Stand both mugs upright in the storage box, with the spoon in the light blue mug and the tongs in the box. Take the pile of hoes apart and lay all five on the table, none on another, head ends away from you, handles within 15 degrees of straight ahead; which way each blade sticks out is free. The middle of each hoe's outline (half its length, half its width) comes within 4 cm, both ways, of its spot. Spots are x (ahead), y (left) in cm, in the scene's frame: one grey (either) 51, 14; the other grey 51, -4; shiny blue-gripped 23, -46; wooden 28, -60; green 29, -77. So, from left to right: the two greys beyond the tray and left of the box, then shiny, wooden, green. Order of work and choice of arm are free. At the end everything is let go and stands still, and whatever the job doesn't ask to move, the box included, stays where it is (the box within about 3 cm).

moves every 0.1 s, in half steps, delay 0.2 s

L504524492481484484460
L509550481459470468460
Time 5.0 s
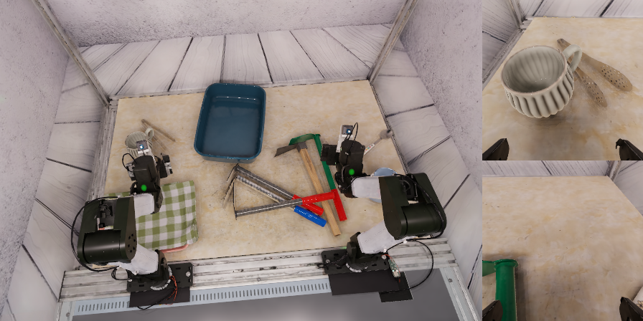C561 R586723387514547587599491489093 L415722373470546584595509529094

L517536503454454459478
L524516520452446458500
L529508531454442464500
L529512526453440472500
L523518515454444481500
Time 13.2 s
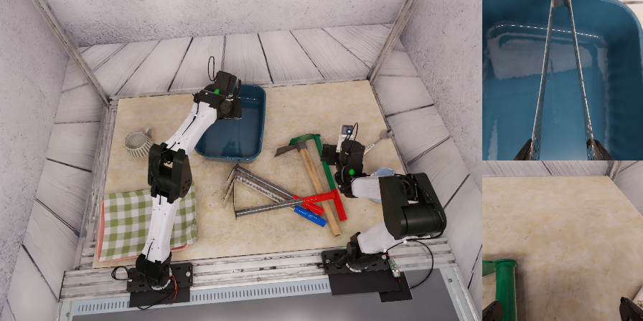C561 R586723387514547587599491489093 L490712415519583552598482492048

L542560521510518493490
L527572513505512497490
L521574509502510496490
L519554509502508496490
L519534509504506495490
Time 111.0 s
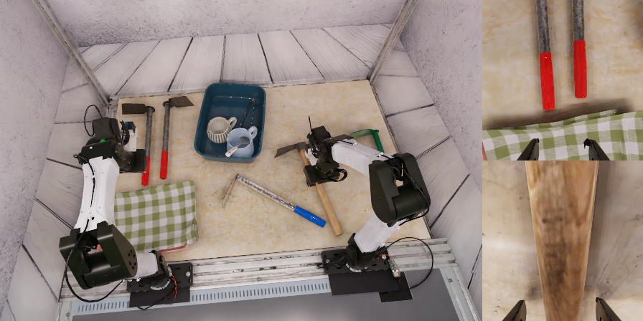C561 R564738355499600500596501526055 L417700356500591541600499502044

R500498500497500500477
R500498500497500500477
R500498500497500500477
hold
hold
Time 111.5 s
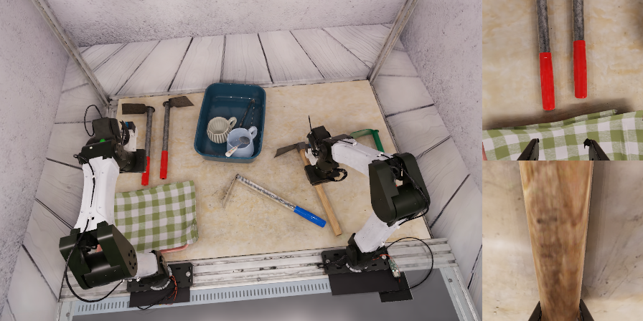C561 R564738355499600500597501526024 L417700356500591541600499502044

hold
hold
hold
R506464484494498499490
R509430471488498497490
R517406486494498499490
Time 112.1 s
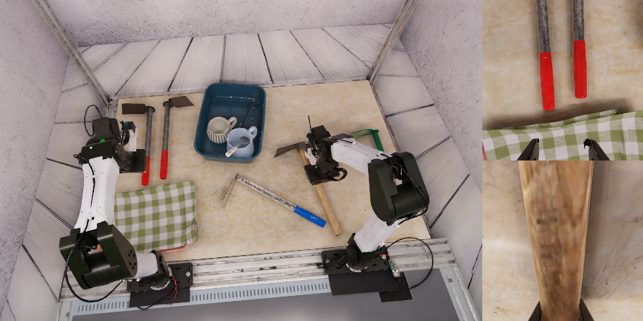C561 R564738355500600499597501526024 L417700356500591541600499502044

R521394509506500501490
R552412532515504504490
R579436542518508504490
R609466542516516501490
R619482545517520500490
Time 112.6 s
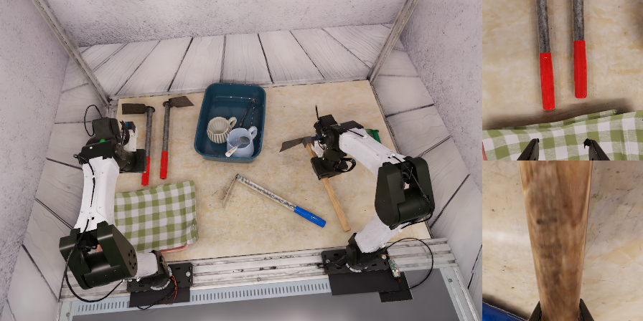C561 R570726355501600494597501523024 L417700356500591541600499502044

R595502550519516499490
R570520556523510498490
R531548544519500499490
R509566526513496501490
R501562509507494500490
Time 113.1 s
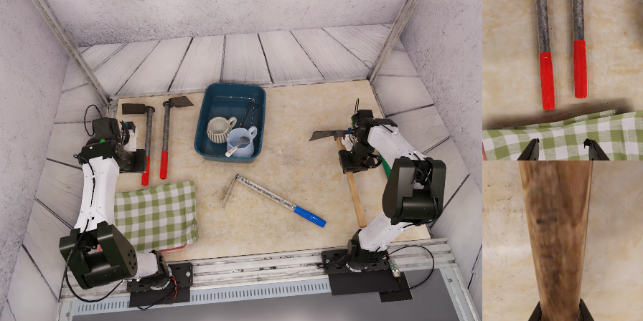C561 R590726359501600497600500506024 L417700356500591541600499502044

R499548506506496501490
R499522516510496500490
R501506522512496499490
R502502516510496500490
R501502512509496499490
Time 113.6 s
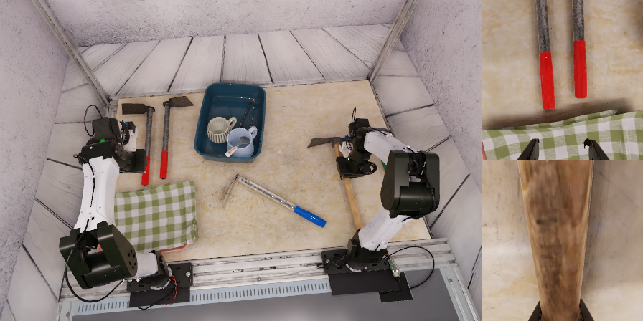C561 R591737359500600496600500506024 L417700356500591541600499502044

R500502510509496499490
R500500510509496499490
R500498507507498500490
R501496504
R500494503
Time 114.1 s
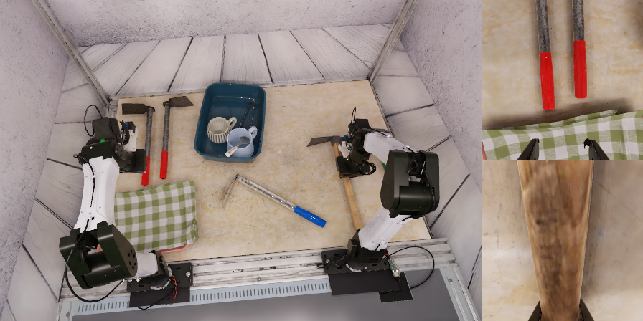C561 R591738360500600498600500507024 L417700356500591541600499502044

R500494503
R500494503
R501494504
R501496504
R501496504
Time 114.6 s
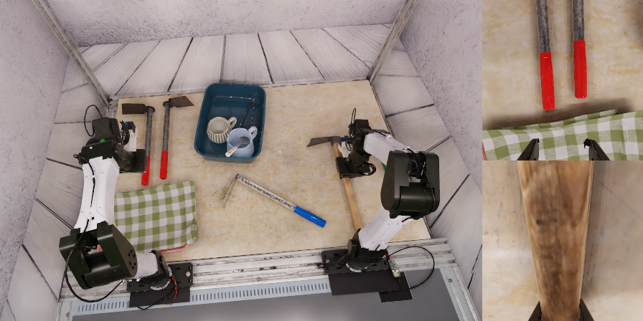C561 R591738360500600499600500507024 L417700356500591541600499502044

R501496504
R500496503
hold
hold
hold
hold
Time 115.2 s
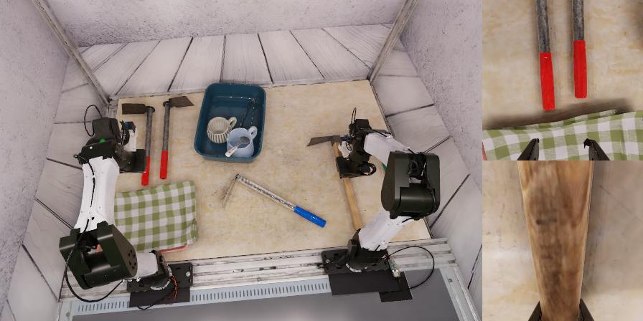C561 R591738360500600499600500508024 L417700356500591541600499502044

R501498502500500500529
R501498502500500500529
R501500502500500500524
hold
R500504500
R500504500
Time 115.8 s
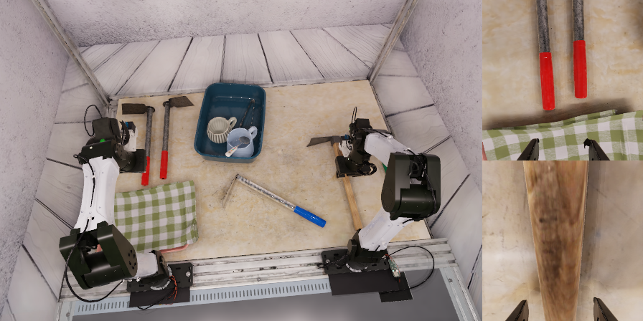C561 R591737361500600501600500508051 L417700356500591541600499502044

R500504500
R500504500
R500474486493500500500
R497442472486500500500
R479422474490490500500
R459414478498482501500
R415434457500462500500
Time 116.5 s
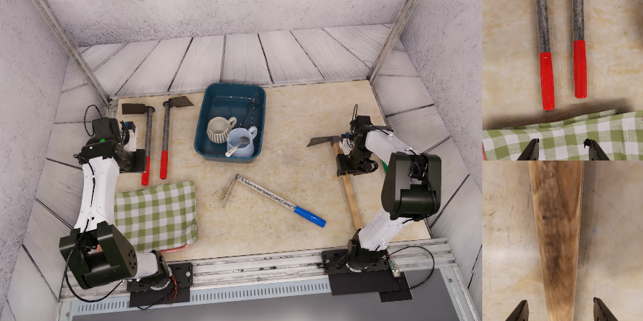C561 R591733361500600499600500508051 L417700356500591541600499502044

R382458439496446501500
R362476424493436500500
R359488417490434500500
R363492416492434499500
R367490421492434499500
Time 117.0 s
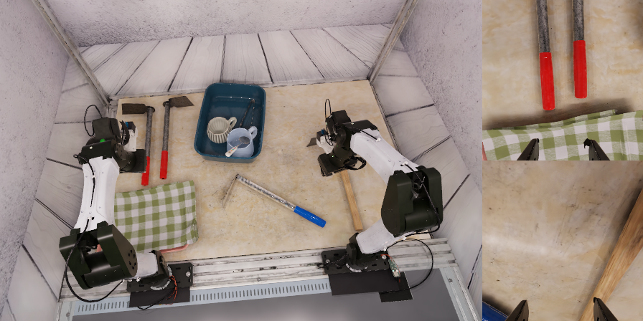C561 R570721356500600503592499539051 L417700356500591541600499502044

R378488430494440499500
R389484442496446501500
R406490454496456501500
R421498458493462497500
R441502466493472497500
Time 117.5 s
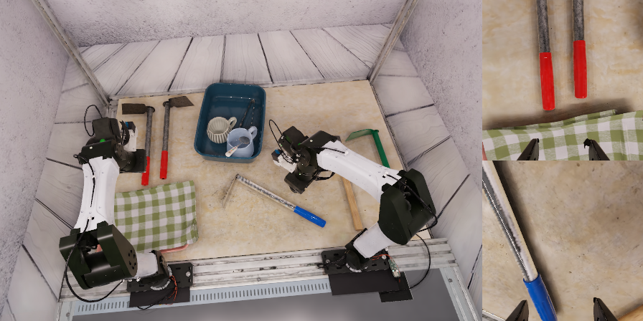C561 R542718343499600502566499575051 L417700356500591541600499502044

R453502472493478497500
R476502480494486499500
R490504485493492497500
R498506487493496497500
R499506488493498497500
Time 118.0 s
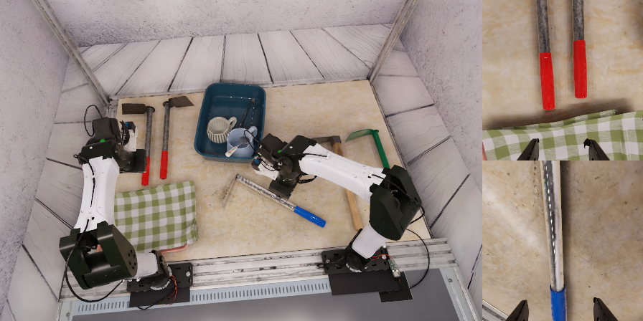C561 R531717339499600502553499585051 L417700356500591541600499502044

R499506488494498499500
R499506488494498499500
R497504490
R499504491
R501502494
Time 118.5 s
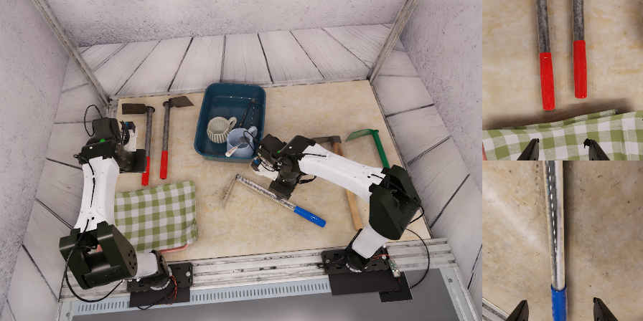C561 R531717338500600501552500585051 L417700356500591541600499502044

R500500497
hold
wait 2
R490526507505500504500
R480552514507500507500
R484578512506500505500
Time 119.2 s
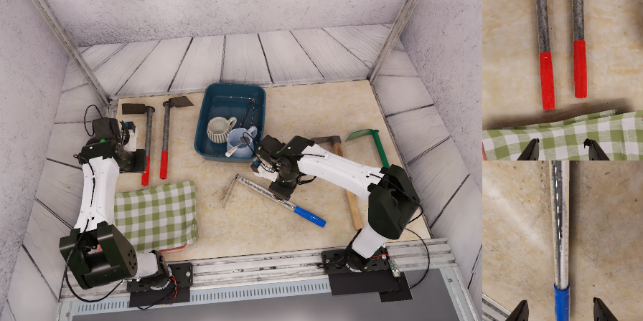C561 R531717337500600499552501586051 L417700356500591541600499502044

R489590508
R492582506504500502500
R493572505
R495556506504500502500
R500548503501502502500
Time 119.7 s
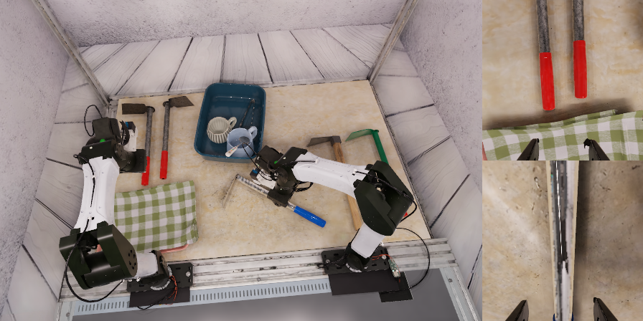C561 R530731337500600499551501586051 L417700356500591541600499502044

R500532503
R501520502
R501512502
R501510502
R503510500
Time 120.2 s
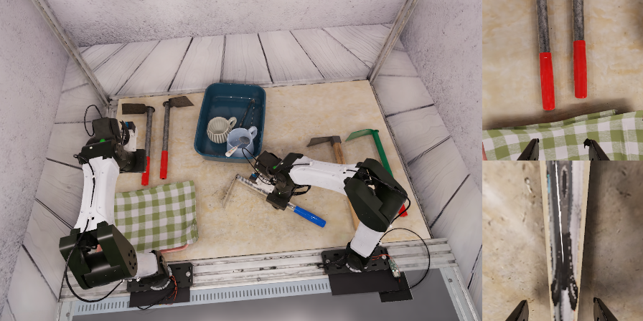C561 R530737337500600499551501586051 L417700356500591541600499502044

R504508499
R504506499
R503502500
hold
hold
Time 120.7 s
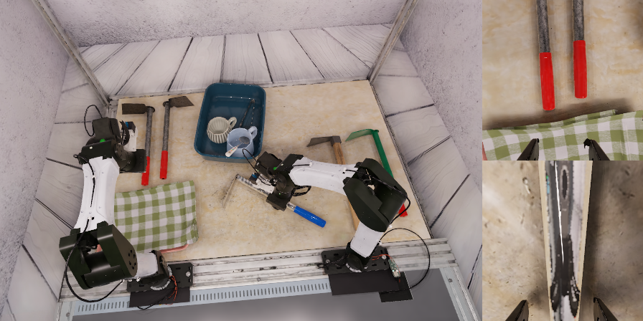C561 R530738337499600499551501586051 L417700356500591541600499502044

hold
R500500500499500498460
R500500500500500500460
R500498500500500500468
R500498500500500500481
R500498500500500500481
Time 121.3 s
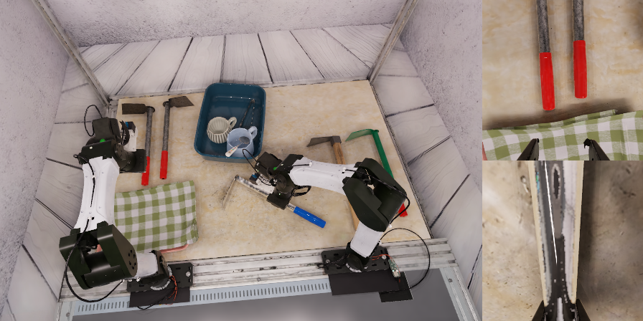C561 R530739337500600499551501586020 L417700356500591541600499502044

R500498500500500500481
R515464487494500492490
R530430473488500487490
R528380480492506489490
R517340493498512497490
R516336506505528504490
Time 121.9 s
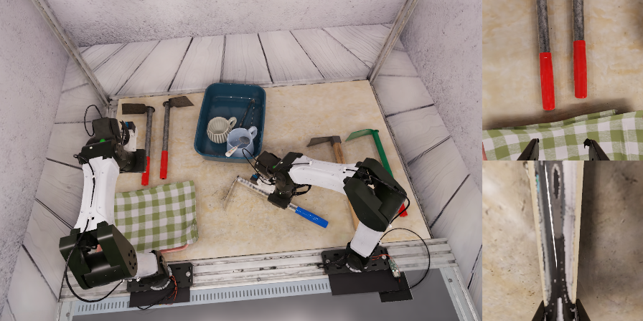C561 R532735335504600496551502586020 L417700356500591541600499502044

R527356510506544505490
R556402506504560502490
R572434508500568500490
R565454508501562502490
R552464507504554502490
